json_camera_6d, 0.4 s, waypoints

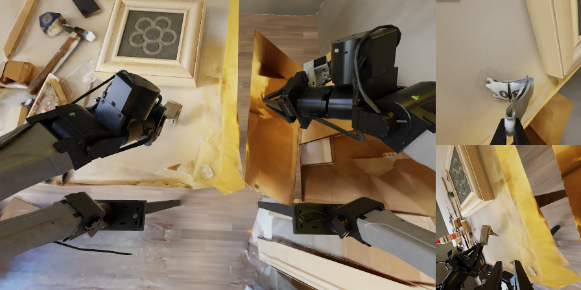R 123 -103 440, -57 -21 80, 60 55 58, 15. L -154 -77 506, 13 -28 95, 46 -84 -31, 9. Camera 564, -1 -26 -97
{"right": {"position": [0.123, -0.103, 0.440], "rotation": [0.559, -0.807, 0.191, 0.602, 0.553, 0.575], "gripper": 0.015}, "left": {"position": [-0.154, -0.077, 0.506], "rotation": [-0.879, -0.476, -0.014, 0.457, -0.835, -0.305], "gripper": 0.009}}

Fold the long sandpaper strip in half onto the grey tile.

{"right": {"position": [0.152, -0.086, 0.421], "rotation": [0.498, -0.834, 0.240, 0.657, 0.543, 0.523], "gripper": 0.014}, "left": {"position": [-0.148, -0.085, 0.493], "rotation": [-0.874, -0.485, 0.014, 0.449, -0.820, -0.356], "gripper": 0.000}}
